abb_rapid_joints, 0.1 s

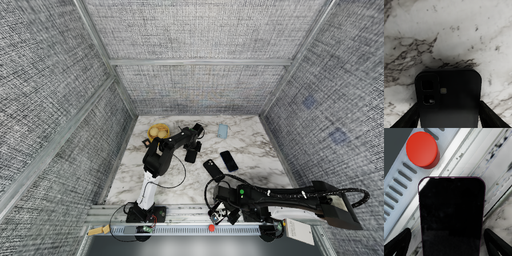R joints 75 73 31 -38 -13 -48, 16 -94 16, -17 23 -96, 82 58 -1, 93. L joints -34 126 95 -48 -3 -19, 388 56 19, 18 -6 -98, -26 -97 1, 74. Camera -60 64 795, 64 0 -77, -1 -100 0
T_ROB_R: MoveAbsJ [75.5,72.5,30.8,-37.7,-13.4,-48.5], vmax, fine, tool0;
T_ROB_R: g_MoveTo 93.5;
T_ROB_L: MoveAbsJ [-33.6,126.4,95.1,-48.3,-2.8,-18.5], vmax, fine, tool0;
T_ROB_L: g_MoveTo 73.9;

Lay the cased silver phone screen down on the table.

T_ROB_R: MoveAbsJ [75.4,73.5,31.7,-37.5,-12.9,-48.9], vmax, fine, tool0;
T_ROB_R: g_MoveTo 94.4;
T_ROB_L: MoveAbsJ [-33.5,127.2,95.1,-47.7,-2.6,-17.9], vmax, fine, tool0;
T_ROB_L: g_MoveTo 94.4;
